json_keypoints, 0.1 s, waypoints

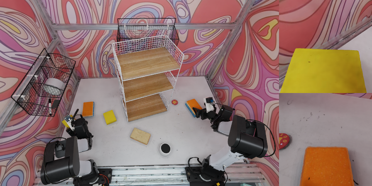R 386 -365 73, 87 30 -38, 33 -94 0, 90. L 275 468 67, 59 72 -38, 77 -64 -1, 58. Camera -107 51 857, 62 -1 -78, -2 -100 0
{"right": {"points": [281.1, -401.3, 119.2, 367.8, -313.1, 73.1, 403.9, -417.3, 73.5]}, "left": {"points": [204.8, 381.8, 112.3, 305.2, 443.2, 66.7, 244.9, 492.8, 67.5]}}

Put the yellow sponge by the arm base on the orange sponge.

{"right": {"points": [278.8, -400.9, 118.9, 365.0, -310.9, 74.6, 402.4, -415.5, 74.2]}, "left": {"points": [240.3, 387.9, 130.7, 354.2, 412.6, 86.5, 321.6, 471.3, 86.4]}}
